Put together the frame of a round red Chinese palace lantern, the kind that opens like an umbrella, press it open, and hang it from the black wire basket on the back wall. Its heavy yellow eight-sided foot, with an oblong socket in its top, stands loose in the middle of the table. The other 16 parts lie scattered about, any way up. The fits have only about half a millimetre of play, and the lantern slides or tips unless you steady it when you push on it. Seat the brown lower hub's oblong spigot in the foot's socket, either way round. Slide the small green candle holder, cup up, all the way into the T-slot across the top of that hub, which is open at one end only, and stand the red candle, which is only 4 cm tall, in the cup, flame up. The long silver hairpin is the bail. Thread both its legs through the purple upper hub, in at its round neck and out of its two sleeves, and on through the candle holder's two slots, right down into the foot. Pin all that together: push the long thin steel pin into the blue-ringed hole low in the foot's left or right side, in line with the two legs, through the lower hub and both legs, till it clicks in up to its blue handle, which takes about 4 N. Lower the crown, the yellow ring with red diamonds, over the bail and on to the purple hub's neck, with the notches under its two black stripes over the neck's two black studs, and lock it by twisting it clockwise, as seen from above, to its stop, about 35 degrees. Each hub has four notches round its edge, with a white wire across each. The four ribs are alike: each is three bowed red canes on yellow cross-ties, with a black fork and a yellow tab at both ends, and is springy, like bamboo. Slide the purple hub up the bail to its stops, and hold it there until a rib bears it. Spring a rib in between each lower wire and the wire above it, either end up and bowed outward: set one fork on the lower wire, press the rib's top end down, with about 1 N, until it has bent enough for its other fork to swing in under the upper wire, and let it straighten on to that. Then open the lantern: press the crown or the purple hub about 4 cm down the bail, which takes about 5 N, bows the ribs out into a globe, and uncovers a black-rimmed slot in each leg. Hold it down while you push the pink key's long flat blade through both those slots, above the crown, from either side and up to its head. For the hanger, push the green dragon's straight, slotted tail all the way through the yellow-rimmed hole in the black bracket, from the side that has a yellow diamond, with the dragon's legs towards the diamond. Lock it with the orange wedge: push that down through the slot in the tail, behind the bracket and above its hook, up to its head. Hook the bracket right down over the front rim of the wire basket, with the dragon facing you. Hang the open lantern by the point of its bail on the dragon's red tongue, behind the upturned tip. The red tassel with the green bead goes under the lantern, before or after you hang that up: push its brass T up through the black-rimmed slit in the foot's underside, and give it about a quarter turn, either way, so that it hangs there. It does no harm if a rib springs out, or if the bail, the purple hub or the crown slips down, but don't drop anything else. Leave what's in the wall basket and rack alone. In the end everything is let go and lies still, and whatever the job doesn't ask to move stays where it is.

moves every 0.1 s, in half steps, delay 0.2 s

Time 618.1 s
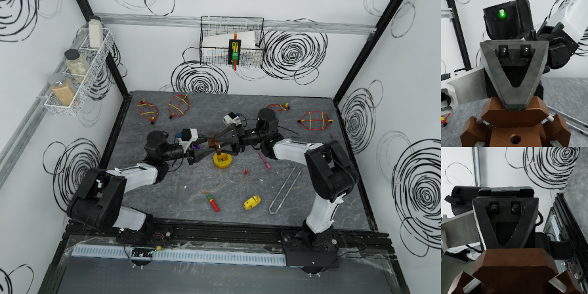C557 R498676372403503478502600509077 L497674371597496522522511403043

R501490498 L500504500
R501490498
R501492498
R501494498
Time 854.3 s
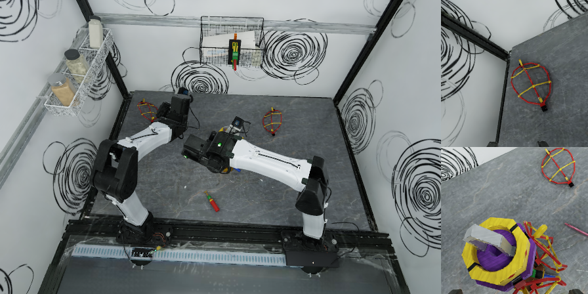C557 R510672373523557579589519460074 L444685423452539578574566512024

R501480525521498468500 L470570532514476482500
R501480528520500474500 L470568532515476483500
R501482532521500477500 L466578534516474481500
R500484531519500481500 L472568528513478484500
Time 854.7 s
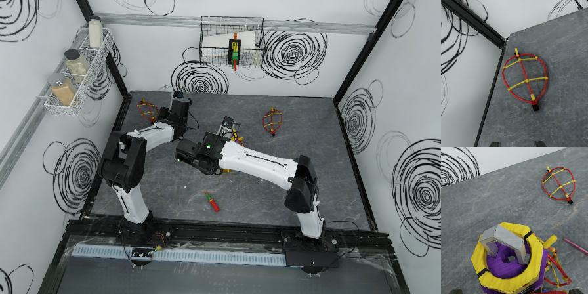C557 R508673375528550582592510463074 L440696427447541574577560522024

R503484533519502481500 L472568528513478484500
R508484533519502481500 L471568530515478483500
R509486534518502482500 L472572533517478484500
R514486534517504484500 L472566533516478486500
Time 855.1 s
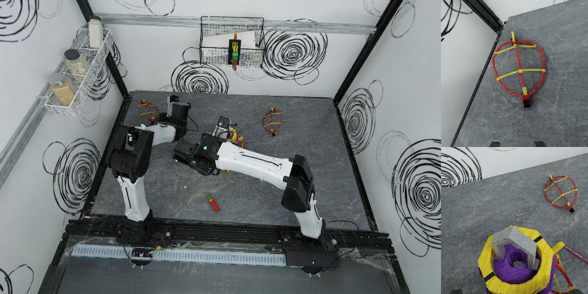C557 R506674377529547584594505465074 L436708429443544569578554531024

R517488533517504484500 L478548529515482488500
R516492531515504485500 L483532529514486491500
R516494526514504487500 L487520525512490495500
R514490525513504489500 L489512521511492497500
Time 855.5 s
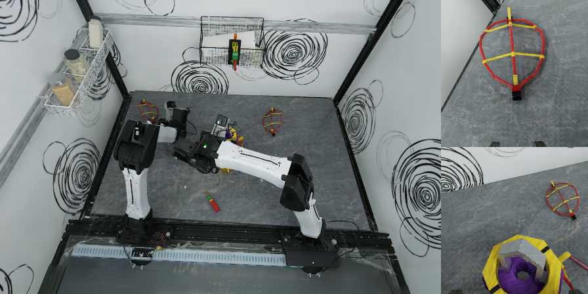C557 R506674380529544585594503466074 L433718431440546565578549538024

R516490526514504489500 L491508518508494497500
R518490527514504489500 L493504517507494499500
R521490529514504489500 L493506517506494501500
R523484530514506491500 L494506515506496501500
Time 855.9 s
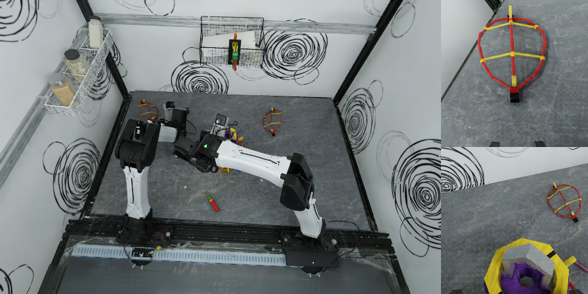C557 R505676382529544585594502467074 L432719432439546565579547540024

R523480530514506494500 L494510512504496502500
R519478524513506497500 L494508508
R524482519512506495500 L494500508
R528482515511508497500 L497496505
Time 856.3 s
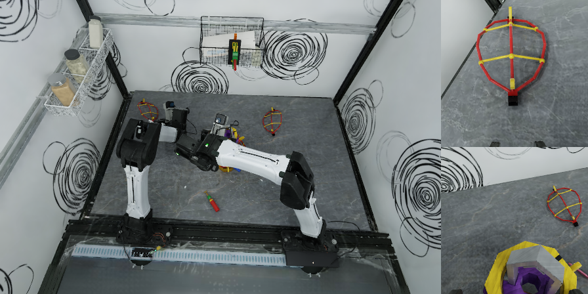C557 R506677385530542586594500467074 L432721433439545565578547541024

R529484513509508496500 L498496504
R528478512511508497500
R526476511511508497500
R527476509511508497500
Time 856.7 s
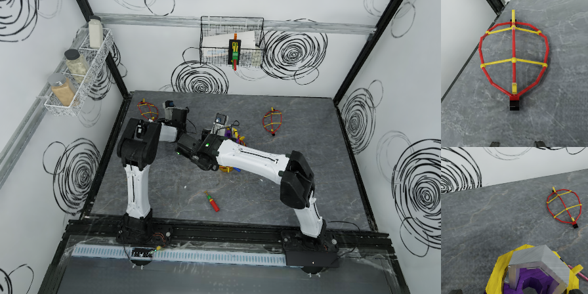C557 R507678386530542586594500467074 L431720434438544565578546543024

R527476509511508497500
R527476509509506496500
R523478507508506497500
R516480504507504499500
R506484501505502498500
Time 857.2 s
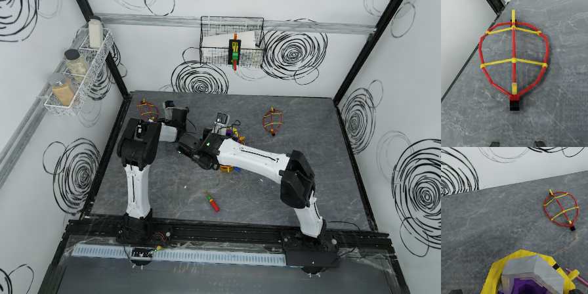C557 R509677387533540586594499465074 L431720434438544565578546543024

R503490499
R501494498
R498496499
hold
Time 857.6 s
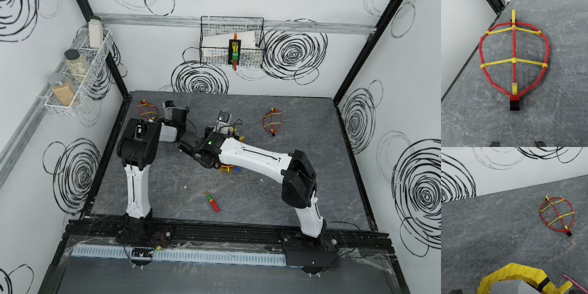C557 R510675387534538586593500464074 L431720434438544565578546543024

hold
hold
R498498499501500503460
R498498499501500503460
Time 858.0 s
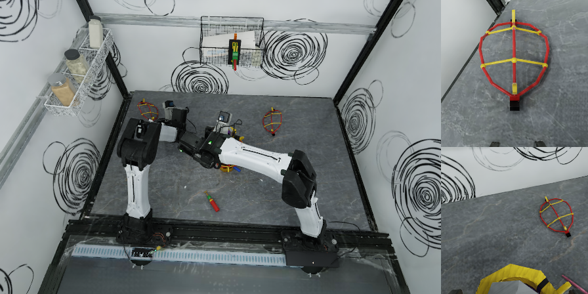C557 R510675387534538586593500464074 L431720434438544565578546543024

R500498500499500502460
R499498502500500500463
R497498501500500500464
R497498501499500502464
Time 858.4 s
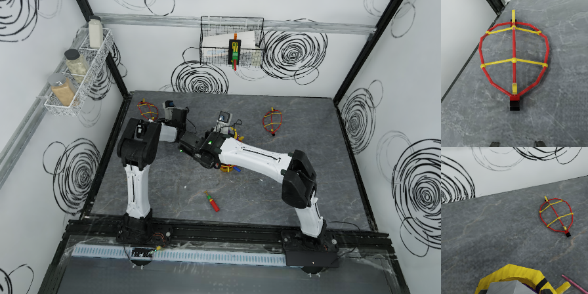C557 R510675387534538586593500463036 L431720434438544565577546543024

hold
R488496505501496503490
R478492509503492504490
R478492507503488504490
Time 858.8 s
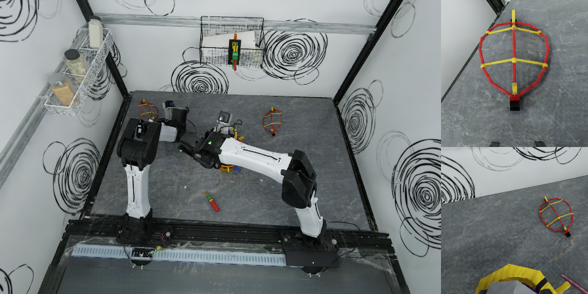C557 R510675387534538586593500463036 L431720434438544565577546543024

R483492507502486505490
R488492505503486506490
R487492504501484507490
R485490503501482507490
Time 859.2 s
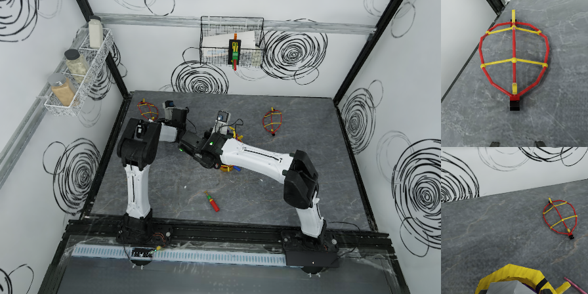C557 R509675388530537588595499468036 L431720434438544565577546543024

R485490503501482507490
R485488503501480507490
R485488503503480506490
R485486503503478506490
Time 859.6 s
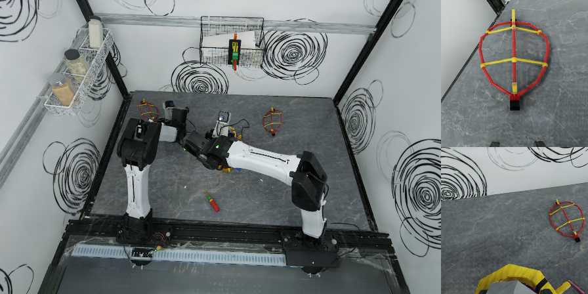C557 R509675388524538589597499474036 L431720434438544565577546543024

R483486502503478506490
R486488502502476505490 L488520505487496495500
R491490500500474504490 L476540512473494491500
R491490500500474504490 L460540538472490488500
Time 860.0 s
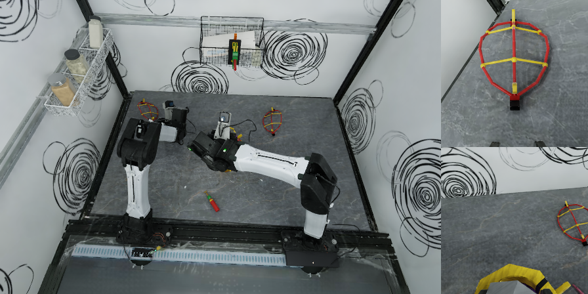C557 R509675387517538591598499482036 L431721433438545564577547542024

R489490499501472503490 L452530554480488487500
R486490502503476504490 L464518544488490489500
R483488502503474504490 L471514539496494491500
R482488504504472502490 L478512538501498494500
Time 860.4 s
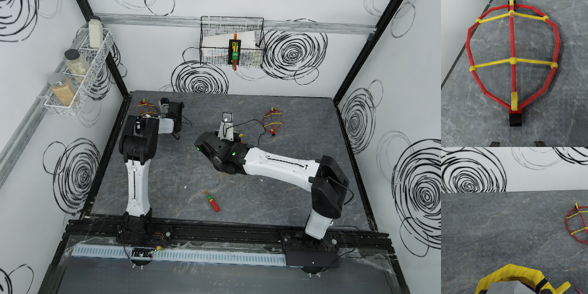C557 R510675387508539592600500492036 L423726441436555554577549542024

R483488502504476505490 L486506536505500496500
R475488501504470505490 L486502527
R466486500504464505490 L490498520504498497500
R464486499503458506490 L497490519506500497500
